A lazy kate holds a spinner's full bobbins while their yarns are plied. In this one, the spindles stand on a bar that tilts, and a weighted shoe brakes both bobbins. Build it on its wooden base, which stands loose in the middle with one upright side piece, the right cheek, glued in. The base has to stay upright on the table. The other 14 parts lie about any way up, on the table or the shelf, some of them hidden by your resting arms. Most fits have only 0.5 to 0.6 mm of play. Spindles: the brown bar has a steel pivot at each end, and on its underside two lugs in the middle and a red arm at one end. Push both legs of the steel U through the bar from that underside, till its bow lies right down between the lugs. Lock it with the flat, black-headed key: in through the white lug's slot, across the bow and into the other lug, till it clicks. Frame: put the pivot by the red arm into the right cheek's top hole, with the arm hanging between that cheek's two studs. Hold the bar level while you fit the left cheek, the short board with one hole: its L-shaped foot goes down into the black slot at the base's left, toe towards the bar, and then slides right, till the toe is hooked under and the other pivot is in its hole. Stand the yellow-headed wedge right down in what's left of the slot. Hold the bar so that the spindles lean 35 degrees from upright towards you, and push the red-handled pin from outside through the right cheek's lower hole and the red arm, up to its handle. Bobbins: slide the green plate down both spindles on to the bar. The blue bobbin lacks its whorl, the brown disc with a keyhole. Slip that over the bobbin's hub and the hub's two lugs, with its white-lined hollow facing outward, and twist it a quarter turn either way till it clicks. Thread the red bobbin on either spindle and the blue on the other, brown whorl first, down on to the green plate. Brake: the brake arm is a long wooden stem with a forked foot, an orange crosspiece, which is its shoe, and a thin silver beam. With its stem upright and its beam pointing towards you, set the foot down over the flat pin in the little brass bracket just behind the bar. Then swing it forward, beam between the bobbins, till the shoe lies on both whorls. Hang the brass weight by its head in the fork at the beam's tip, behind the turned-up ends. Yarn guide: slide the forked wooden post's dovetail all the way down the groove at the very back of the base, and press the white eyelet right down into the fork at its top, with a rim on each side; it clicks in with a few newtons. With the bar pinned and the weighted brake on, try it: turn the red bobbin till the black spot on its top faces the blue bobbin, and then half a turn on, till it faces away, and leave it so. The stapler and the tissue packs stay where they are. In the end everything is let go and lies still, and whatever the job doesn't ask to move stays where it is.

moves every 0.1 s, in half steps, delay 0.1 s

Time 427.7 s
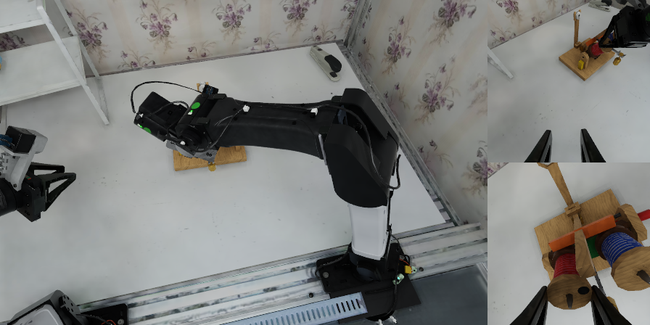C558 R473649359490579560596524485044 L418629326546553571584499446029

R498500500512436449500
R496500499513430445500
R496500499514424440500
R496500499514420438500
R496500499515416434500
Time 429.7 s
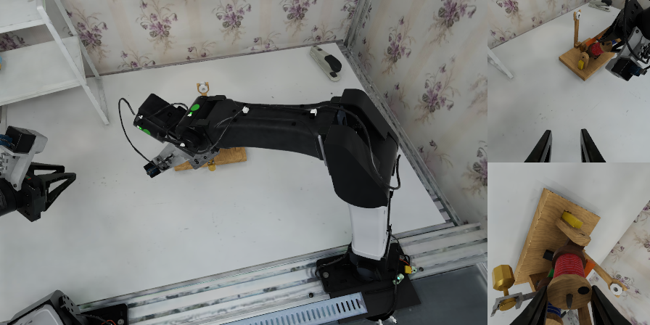C558 R474649358489579561440446559044 L418629326546553571584499446029

R502502498510434447500
R500502498510438451500
R500502498507456465500
R501502496504472478500
R499502496502486488500
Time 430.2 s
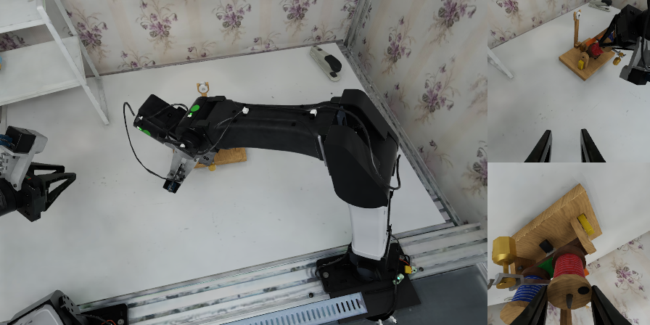C558 R474649358489578561411464529044 L418629326546553571584499446029

R500502498501492494500
hold
hold
hold
hold
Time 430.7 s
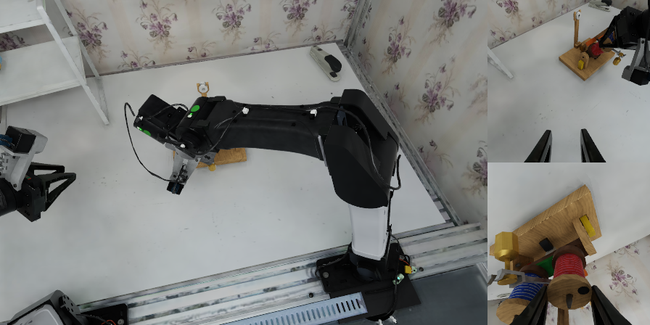C558 R474649359489578561409467525044 L418629326546553571584499446029

R500500498500500500514
R500502498500500500511
R500500498500500500507
hold
hold
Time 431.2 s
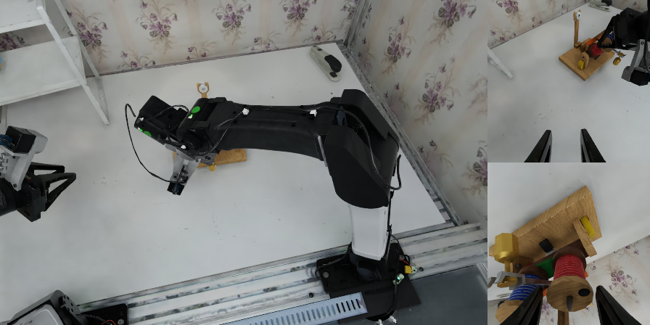C558 R474650359488578561409467525055 L418629326546553571584499446029

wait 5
R502488492
R503478482
R509464475497502504500
R512450472496506509500
R531438477489518524500
R548436483483528537500
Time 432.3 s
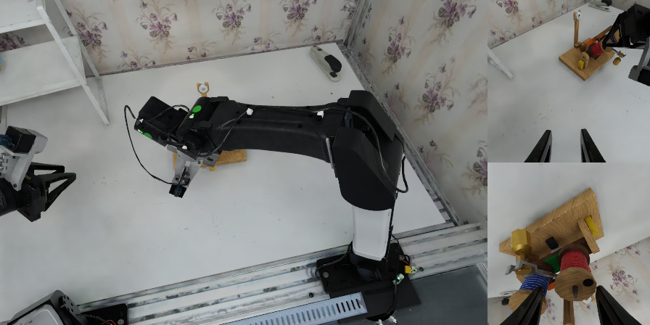C558 R477647356489579560409468526055 L418629326546553571584499446029

R570444485472538552500
R588458489462544560500
R594472490455548565500
R584478486452548568500
R575482482451548572500
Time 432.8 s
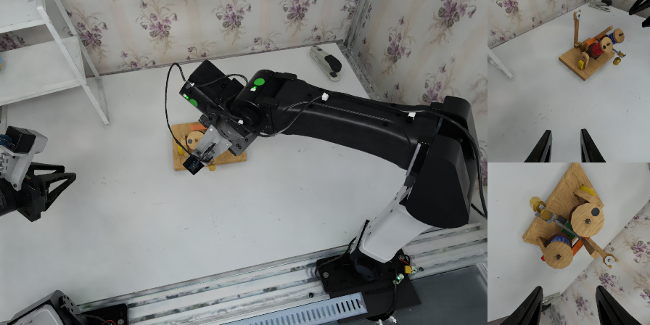C558 R494634355478581554433447553055 L418629326546553571584499446029

R569484479451546574500
R567486480453546576500
R562482484454544579500
R560484485454544579500
R556484486456542579500
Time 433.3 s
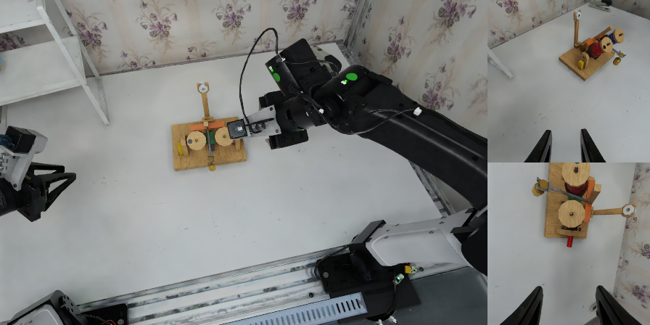C558 R517630353460580545487446584055 L418629326546553571584499446029

R554488486456540581500
R554488486458538581500
R549488487460536580500
R545488486462532578500
R533490486468524571500
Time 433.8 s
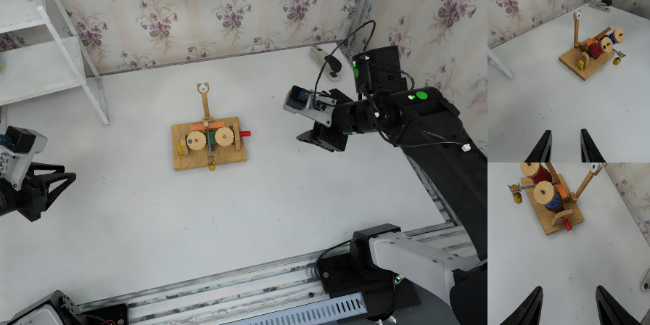C558 R534630353445570546534468588055 L418629326546553571584499446029

R525492485473518566500
R512492482477510555500
R505492483483506548500
R492488486489500535500
R486490489493496525500
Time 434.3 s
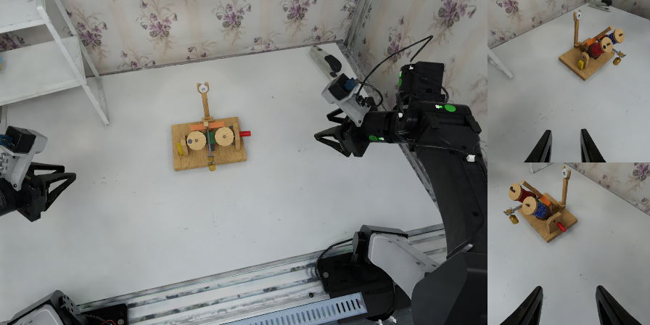C558 R543630353435558549557494582055 L418629326546553571584499446029

R482490490495494517500
R485492493495494515500
R487494493495496513500
R487494495497496514500
R491496496498496510500
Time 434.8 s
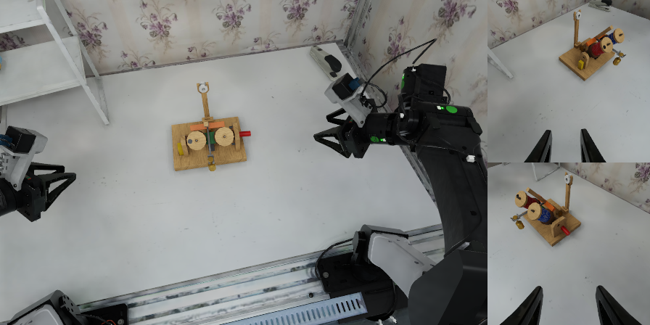C558 R542630352432556547556498583055 L418629326546553571584499446029

R494498499498498508500
hold
hold
hold
hold
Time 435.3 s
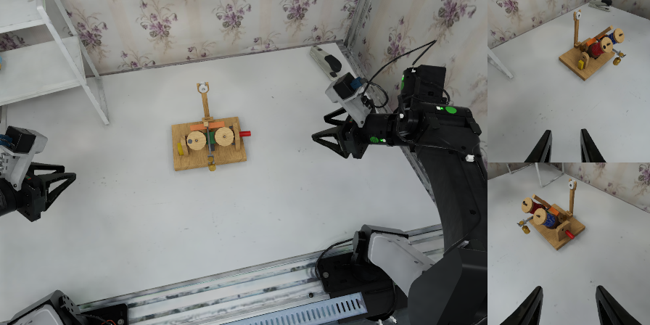C558 R541629351429553546555501584055 L418629326546553571584499446029

hold
hold
hold
hold
hold
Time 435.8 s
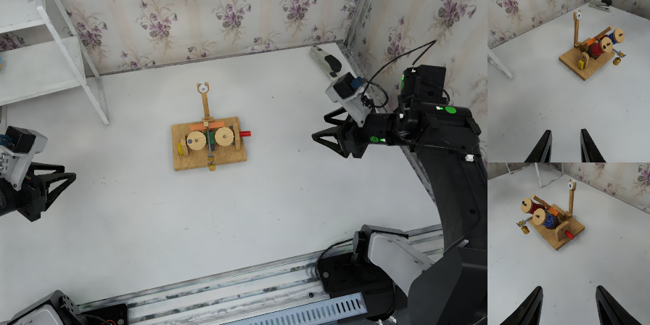C558 R541629351429553546555501584055 L418629326546553571584499446029

hold
hold
hold
hold
hold
